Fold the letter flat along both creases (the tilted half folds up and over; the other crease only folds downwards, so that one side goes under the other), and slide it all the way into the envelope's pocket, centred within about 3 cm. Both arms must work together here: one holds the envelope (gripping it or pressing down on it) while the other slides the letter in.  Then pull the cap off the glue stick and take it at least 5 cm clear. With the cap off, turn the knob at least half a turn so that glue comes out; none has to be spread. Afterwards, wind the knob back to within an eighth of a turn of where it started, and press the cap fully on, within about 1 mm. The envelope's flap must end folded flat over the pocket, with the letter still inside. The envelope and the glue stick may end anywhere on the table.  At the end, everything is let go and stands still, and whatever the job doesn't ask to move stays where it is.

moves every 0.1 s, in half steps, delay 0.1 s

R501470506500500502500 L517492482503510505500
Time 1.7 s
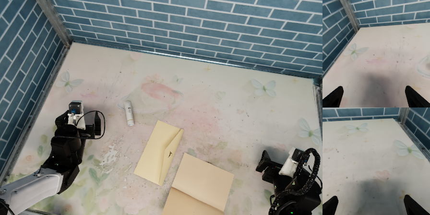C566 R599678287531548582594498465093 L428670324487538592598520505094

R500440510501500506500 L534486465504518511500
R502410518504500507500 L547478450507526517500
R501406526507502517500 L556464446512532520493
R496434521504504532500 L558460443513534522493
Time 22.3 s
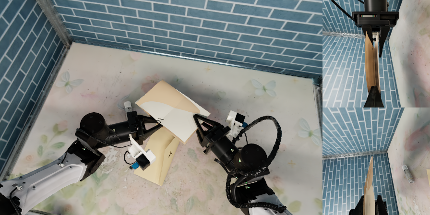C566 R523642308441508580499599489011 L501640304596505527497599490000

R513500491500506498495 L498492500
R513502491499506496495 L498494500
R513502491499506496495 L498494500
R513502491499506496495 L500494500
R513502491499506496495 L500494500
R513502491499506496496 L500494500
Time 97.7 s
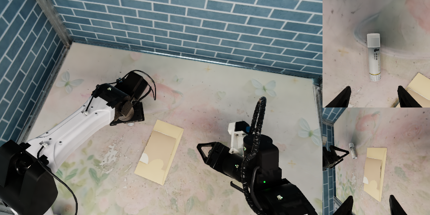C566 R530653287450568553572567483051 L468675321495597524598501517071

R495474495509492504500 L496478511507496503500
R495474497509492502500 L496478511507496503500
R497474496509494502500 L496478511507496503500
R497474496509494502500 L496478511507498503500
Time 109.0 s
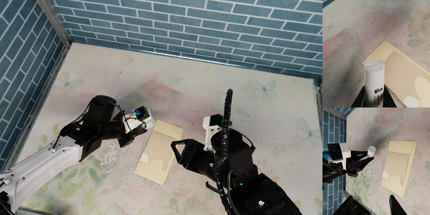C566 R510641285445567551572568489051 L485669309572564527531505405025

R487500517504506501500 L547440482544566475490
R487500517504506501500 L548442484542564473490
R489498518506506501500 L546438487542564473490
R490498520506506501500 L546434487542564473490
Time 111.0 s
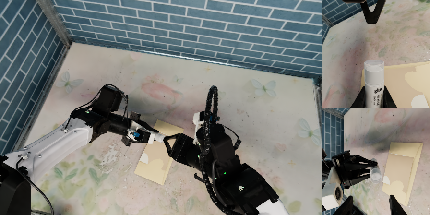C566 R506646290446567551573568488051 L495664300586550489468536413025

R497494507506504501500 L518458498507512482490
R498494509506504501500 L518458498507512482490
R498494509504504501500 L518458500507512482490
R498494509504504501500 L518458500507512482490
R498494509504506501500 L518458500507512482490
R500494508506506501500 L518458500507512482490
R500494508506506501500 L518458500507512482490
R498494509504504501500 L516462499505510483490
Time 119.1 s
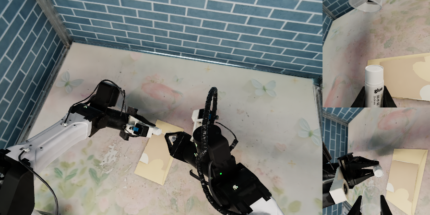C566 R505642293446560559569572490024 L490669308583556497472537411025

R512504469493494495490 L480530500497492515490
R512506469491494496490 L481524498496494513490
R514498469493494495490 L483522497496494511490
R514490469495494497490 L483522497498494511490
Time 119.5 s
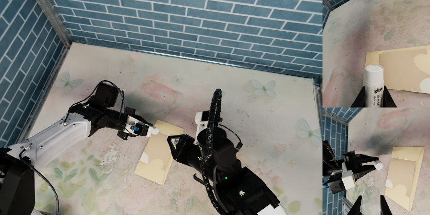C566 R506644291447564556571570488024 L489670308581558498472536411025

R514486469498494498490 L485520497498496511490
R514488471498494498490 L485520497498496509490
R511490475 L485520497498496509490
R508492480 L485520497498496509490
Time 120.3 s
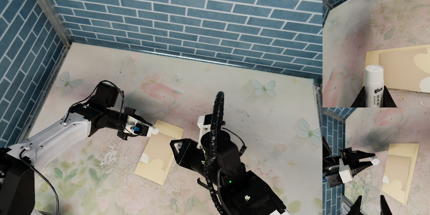C566 R508644288447565554572568487024 L489671308581559498472536411025

R503486485 L491516494497498507490
R503486485 L493508497
R503486485 L496504499
R503486485
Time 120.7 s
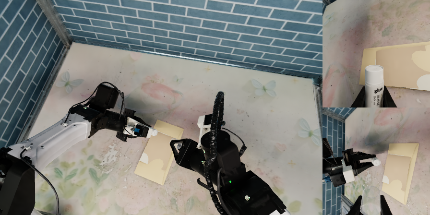C566 R508644288447566554572568487024 L488672308579561498472534411025

R503486485
R504488487
R503494493
R501502496
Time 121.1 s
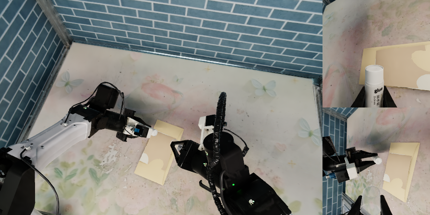C566 R508642287446565554572569489024 L488673308579561498471534411025

R500506498
R500504498
R500504500
R500504500
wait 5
R528518496490500490490 L509486492501504494490
R553532491482498481490 L520472486500508488490
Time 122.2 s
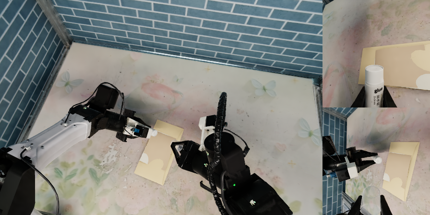C566 R509642286446565553572568489024 L487673307579562498471534410025

R558534492480498480490 L521466484501510485490
R561532490479496476490 L528454478500514480490
R561534488476492472490 L535442473501516475490
R555532489477492476490 L536440474503516475490
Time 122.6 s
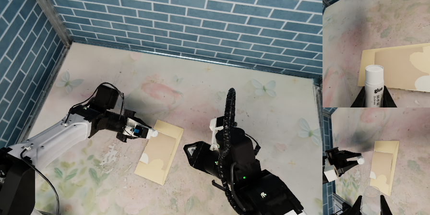C566 R519647285454575547578559482024 L488672306580560496471534411025

R562538485474492473490 L538432474505518473490
R567542480472492471490 L540424474504518471490
R558536482474492475490 L536426478507516472490
R566538483474492473490 L535428481507516474490
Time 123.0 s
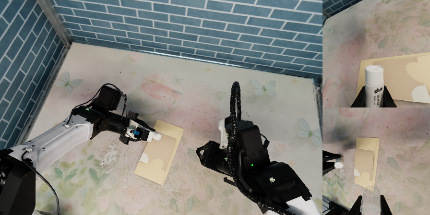C566 R530654284464586535586545477024 L493668302584553489467534412025

R572542481473492469490 L532430485507514476490
R567536487476494470490 L526436489508512478490
R572540483473494469490 L523440493508510480490
R578540482473494467490 L518442498509508482490
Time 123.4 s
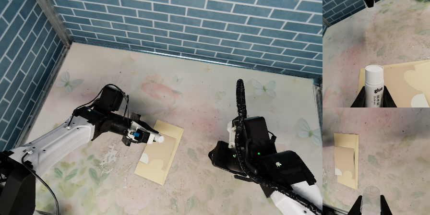C566 R539658282472593525591534475024 L495666300586549486466535413025

R570536484476494470490 L516446501509506484490
R574542481473494469490 L516448501509506486490
R576544481471494467490 L515448501509504486490
R572544481473494469490 L515450501509504486490
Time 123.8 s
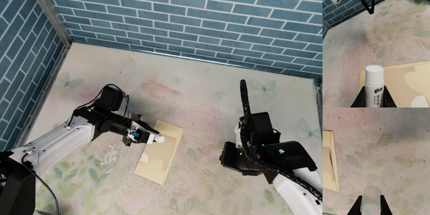C566 R550665281485598513595518474024 L495665300587548486466536413025

R568556482474496471490 L515450501509504486490
R562564481476496474490 L514452499508506488490
R545556483480496480490 L514456497506506489490
R531562482484498483490 L514456497476490493490
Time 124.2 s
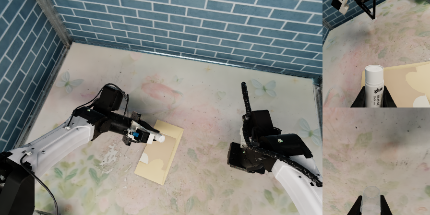C566 R558671280494600505596507474024 L495665300587547486466537414025

R519562484489498488490 L514456497453478497490
R514564487490498490490 L514456497436470499490
R512554489490500492490 L514456497446476497490
R509546492493500493490 L514456497440472498490
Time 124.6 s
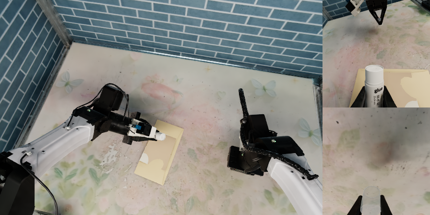C566 R560679279497600502597503475024 L495665300587547486475518405024

R508540490493500493490 L514456497438470498490
R508540488493500493490 L514456499438470498490
R508540488491500494490 L514456499443472499490
R507534486491500494490 L514456497456480497490
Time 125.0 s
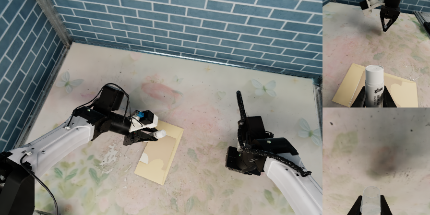C566 R560684280498600503597503475024 L495664300587547486494483402024

R507532486491500494490 L514456497449476498490
R509532484491500494490 L512456498436470499490
R509534482491500494490 L512456498423464501490
R509530482489500494490 L512456498441472500490
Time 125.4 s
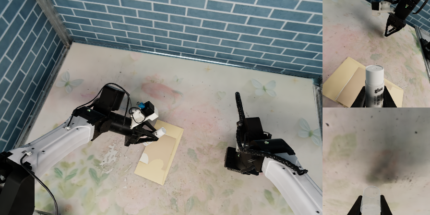C566 R560686280498600504597503476024 L495664300587547486508459409024

R509524482489502494490 L512458500425464501490
R509520482491502494490 L512458500403454505490
R509518482491502494490 L512456500384442509490
R509518482489502494490 L512458500372436512490
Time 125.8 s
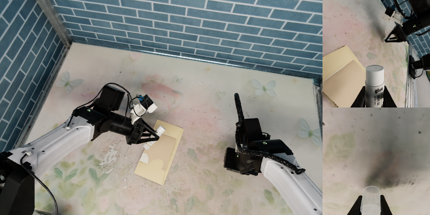C566 R560687280498600504597503476024 L495664300587547486528428436025

R509514482489502494490 L512458500365434511490
R509514482489502494490 L512458500362432512490
R509514482489502494490 L512458500362432512490
R509514482489502494490 L512458500362432513490
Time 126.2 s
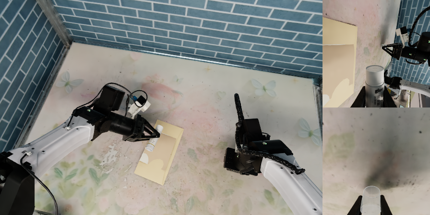C566 R560687280498600504597503476024 L495664299587547486548412505024

R509514482489502494490 L513458502362432513490
R507512482491502494490 L513458502360430514490
R505506487493502495490 L513458502399450506490
R506506489495500495490 L513458502439470500490
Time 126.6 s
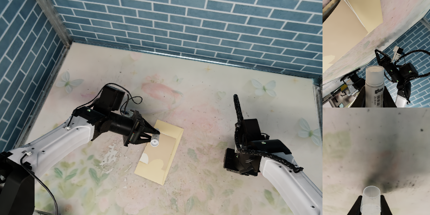C566 R560688280498600502597502476024 L495664299587547485542444571024

R506506489495502495490 L513458502471486496490
R506506489495502495490 L513458502488494492490
R506506489495502495490 L513458502496498491490
R506506491495502495490 L513458502500500490490
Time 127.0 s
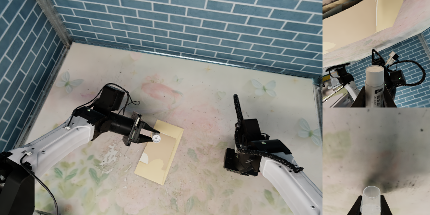C566 R560688280498600502597502476024 L496664300587547485535461585024

R506506491495502495490 L512458500502502491490
R506506491495502495490 L512458500504502491490
R506506491495502497490 L512458500504502491490
R506506491495502497490 L512458500504502491490
R506506491495500497490 L512458500504504491490
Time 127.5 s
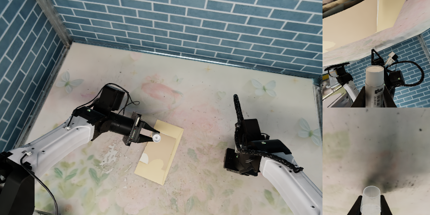C566 R561688280499600502597502475024 L496664300587547486535462586024

R504506489495500497490 L512458500506504491490
R504506489495500497490 L512458500506504491490
R504506489495500497490 L512458500504504491490
R504506491495500497490 L512458500504504491490
R504506491495500497490 L512458500504502491490
R504506491 L512460500504502491490
R504506491 L512460500504504491490
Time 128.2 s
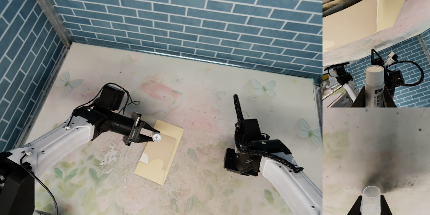C566 R561688280499600502597501475024 L496663300587547486535462586024

R504506491 L512460500506504491490
R504504491 L512460500506504491490
R502504491 L512460500506504491490
R502504491 L512460500504504491490
R502504491 L512460500506504491490
R502504491 L512460500506504491490
R502504491 L512460500506504491490
R502504491496500499521 L512460500506504491490
R501504494496500499521 L512460500504504491490
R499504494498500500516 L510462500504502491490
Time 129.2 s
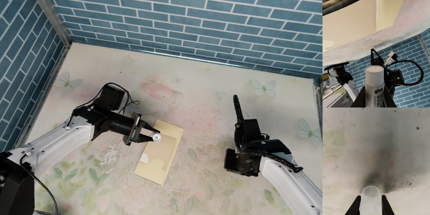C566 R562689278501600500597499475036 L496663300587546485535462586025

R495494507 L508470498503502493490
R494490511507500505500 L504482497
R492490512507500505500 L504488499
R492452512507500505500 L504488499
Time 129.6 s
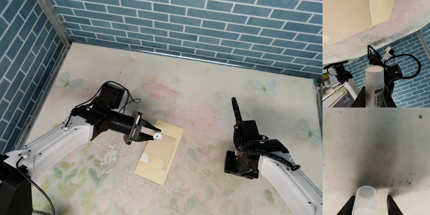C566 R562690277502600497597497476044 L497660300588545486534459585025

R492412512507500505500 L504488499
R493376514507500505500 L504488499
R491348524515500505500 L504488499
R492378520514454507500 L504488499
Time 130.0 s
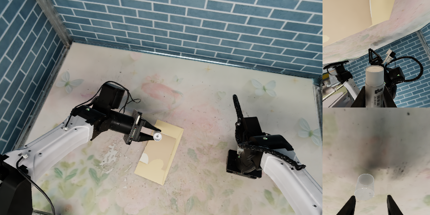C566 R562680278503600495597496476044 L497660300588544485535459585025

R491420508510406508500 L502490500
R492458502505368507500 L500494500
R491470506506346509500 L500496500
R491470516510336510500
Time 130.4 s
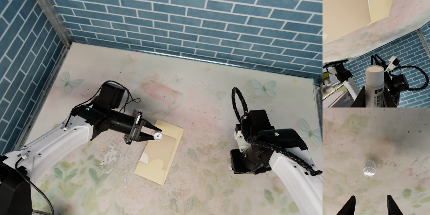C566 R563674276503600494599498515044 L497659300589544485534459585025

R489470518511330512500
R490470520511328512500
R488470521511326512500
R462452524518358507500
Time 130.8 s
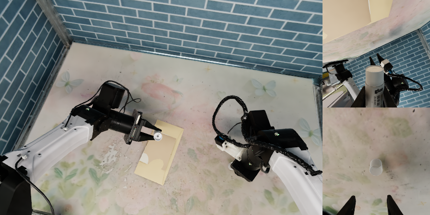C566 R563674276504600493559503580044 L497659300589544485534459585025

R436436529523390504500
R413420532529416500500
R405406535533432500500
R411404532535442499500
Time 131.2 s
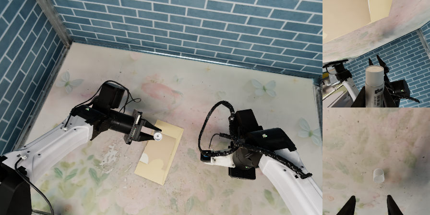C566 R555670277507600499508501600044 L497658300589544485534459585025

R414406528533446500500
R415408525530448498500
R413406526530450498500
R411406526531450500500
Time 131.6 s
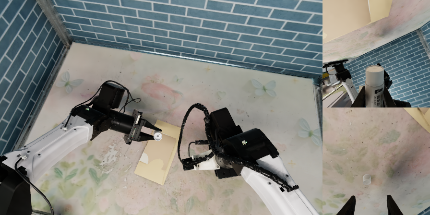C566 R542661280510599511479491597044 L497658300589544485534459585025

R413410524530450498500
R413416522528450498500
R411420522526450497500
R411424522524450497505
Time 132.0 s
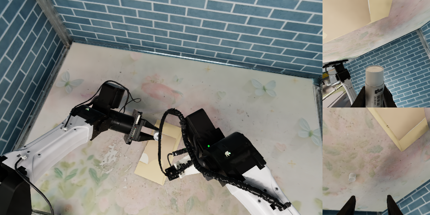C566 R528649282509596525452482586044 L497658300589544485534459585025

R411424522524448497505
R410422520526448497500
R408422520526448497500
R411436524524454497500
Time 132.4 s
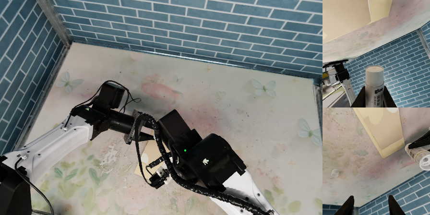C566 R514641285506593536431478569048 L497658300589544485534459585025

R422452526520462500500
R435464523516472501500
R453466518513480504500
R459470518512486508500
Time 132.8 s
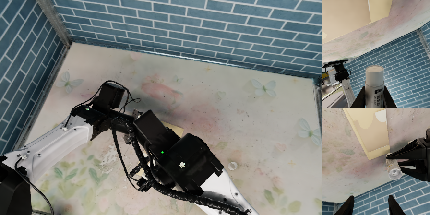C566 R506640287504591540421478558048 L497658300589544485534459585025

R463474518510490510500
R463478518510494510500
R463480518511494512500
R462478516511494512500
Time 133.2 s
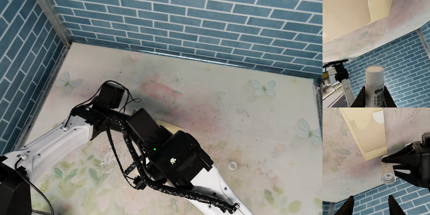C566 R503642289505591540419480555048 L497658300589544485534459585025

R465474517511496514500
R461474520511496514500
R461474520513496514500
R465470517513496514500
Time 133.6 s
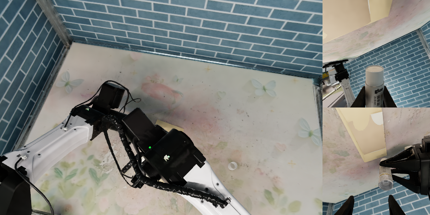C566 R501643290505591540419481555048 L497658300589544485534459585025

R470466512511496516500
R472464512511496516500
R474462513511496516500
R474462513511496516500
R474462511511496516500
R474464511511496516500
R474464511511496516500
R474464511511496516500
R474464511511496516500
R474464511511496516500
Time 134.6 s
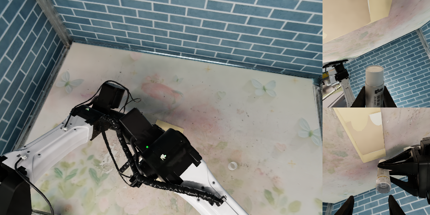C566 R500644290505591540418480554048 L497658300589544485534459585025

R477466509511496514500
R479466506509496513500
R481466506509496513500
R481468506509496513500
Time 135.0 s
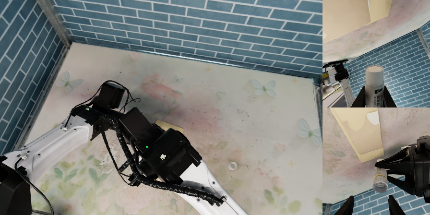C566 R500643291504591542419478554048 L497658300589544485534459585025

R482470504506496511500
R482472504506496511500
R482472504506496511500
R482474504506496511500
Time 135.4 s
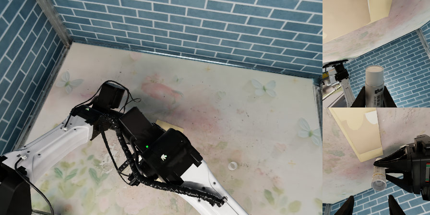C566 R499643291503591542419478554048 L497658300589544485534459585025

R484474503506496511500
R482474504506496511500
R482474504506496511500
R484474503506498511500
R484474503506498511500
R484474503506498511500
R481490508507496513500
R480502512505496515500
R482508512505496513500
R486506511505496513500
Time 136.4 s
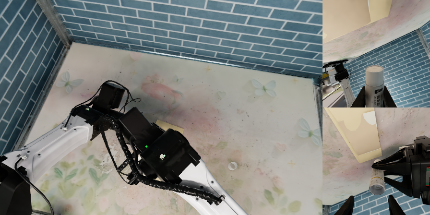C566 R498646292502591542418477553048 L497658300589544485534459585025

R486498513507496513500
R488494511505496513500
R488486511507496513500
R490486512507496513500
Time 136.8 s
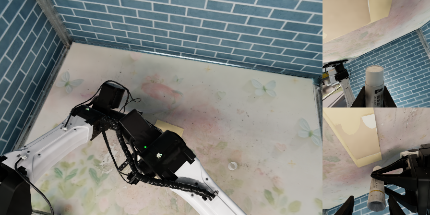C566 R497649293501591542418477552048 L497658300589544485534459585025

R494490511504498511500
R494492511504498511500
R494488511504498511500
R493488507504498509500
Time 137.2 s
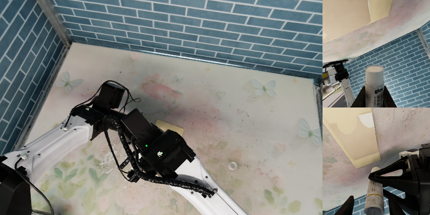C566 R497651294500590543418475552048 L497658300589544485534459585025

R493484505504498509500
R495484503504498509500
R495484503504498509500
R496484501502498508500
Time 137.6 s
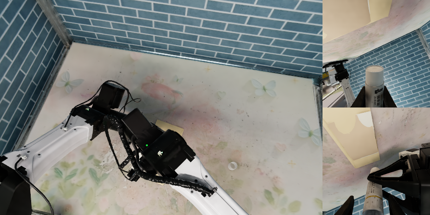C566 R497651295500590543418475552048 L497658300589543485534459585025

R496480501504498509500
R494480501504498509500
R494480501504498509500
R496478503504498509500
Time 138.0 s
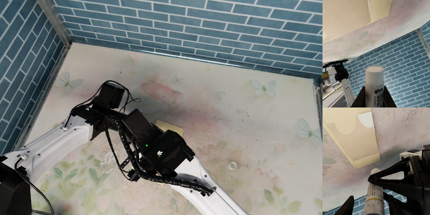C566 R497652295500590543418475552048 L497658300589543485534459585025

R496478501504498509500
R496478501504498509500
R496478501502498510500
R496476501504498509500
R496476501504498509500
R496476501504498509500
R496476501504498509500
R496476501504498509500
R496476501504498509500
R496476501504498509500
R496476501504498507500
R498478500503498505500
R498486502
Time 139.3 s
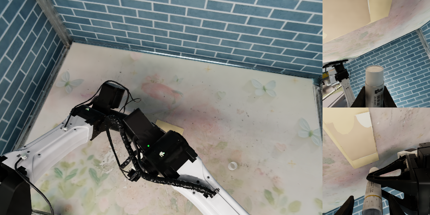C566 R497650295497590544419472551048 L497658300589543485534459585025

R498492502
R498494502
R498494502
R498494502
R498488502
R498484502
R500484502
R498484502
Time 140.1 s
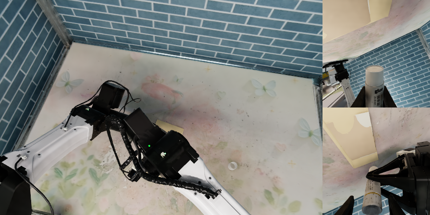C566 R497650295497590544418472551048 L497658300589543485534459585025

R500488500
R498488500
R498488500
R500488500
R498488500
R498488500
R500488500
R500488500
R498488500
R498488500
R498488500
R498488500
R498488500
R500490500
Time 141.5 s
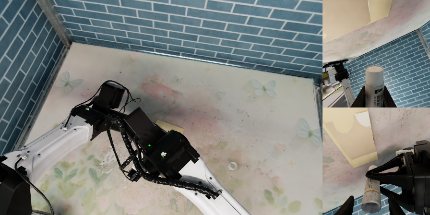C566 R497649295497590544418472551048 L497658300589543485534459585025

R500494500
R500494500
R500494500
R500492500
R500492500
R500494500
R500494500
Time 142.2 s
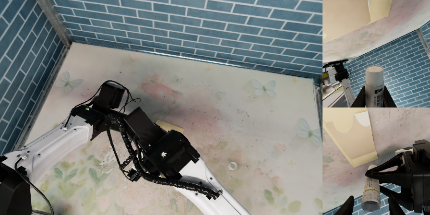C566 R497649295497590544418472551048 L497658300589543485534459585025

R500494500
R500494500
R500494500500500502463
R500494500500500502463
R500494500500500502480
R500494500500500502488
